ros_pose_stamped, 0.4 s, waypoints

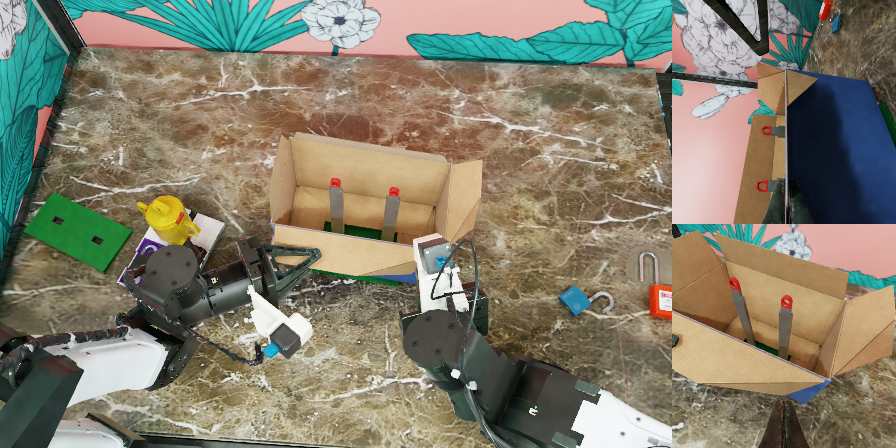R 241 -74 191, 84 25 -48, 30 -95 2, 0. L 272 69 159, 45 -89 -10, -18 2 -98, 3. Camera -3 3 873, 41 5 -91, 6 -100 -2
right_pose: {position: {x: 0.2414, y: -0.0743, z: 0.1913}, orientation: {x: -0.848, y: -0.134, z: -0.507, w: 0.069}}
right_gripper: {position: 0.0000}
left_pose: {position: {x: 0.2716, y: 0.0694, z: 0.1594}, orientation: {x: -0.226, y: 0.707, z: -0.662, w: 0.105}}
left_gripper: {position: 0.0026}

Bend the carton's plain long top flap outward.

right_pose: {position: {x: 0.2898, y: -0.0691, z: 0.2484}, orientation: {x: -0.913, y: -0.134, z: -0.382, w: 0.051}}
left_pose: {position: {x: 0.2702, y: 0.0693, z: 0.1629}, orientation: {x: -0.221, y: 0.704, z: -0.667, w: 0.105}}
left_gripper: {position: 0.0000}
